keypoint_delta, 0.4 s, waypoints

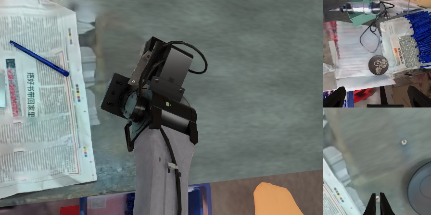R 212 667 125, 9 95 29, 95 0 -30, 8. L -443 406 -7, 5 90 44, 99 0 -11, 92. Camera 715, 39 91 14, 92 -40 0

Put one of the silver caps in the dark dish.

R545498483510500497494499502 L500500500
